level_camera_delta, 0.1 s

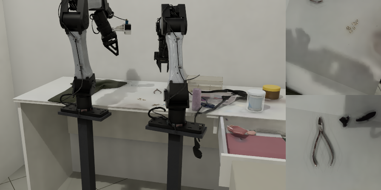R 109 297 1479, 2 92 38, 100 1 -7, 31. L -128 187 1398, 40 90 17, 11 14 -98, 94. Camera 429, 0 28 96, 100 0 0

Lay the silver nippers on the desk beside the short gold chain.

R489519514497497500499 L495482498502494495501
